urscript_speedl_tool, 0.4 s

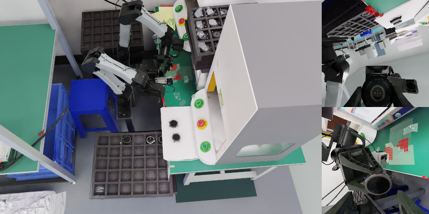R -9 1194 788, 39 45 81, 15 83 -54, 66. L 5 1213 821, -17 27 -95, 91 -33 -26, 45. Camera 1353, 0 90 44, 100 0 0

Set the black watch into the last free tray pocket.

speedl(in_tool([0.002, 0.009, 0.030, -0.01, 0.01, -0.01]), a=5) # right
rq_move(72) # right
speedl(in_tool([0.000, 0.000, 0.000, 0.00, 0.00, 0.00]), a=5) # left
rq_move(148) # left
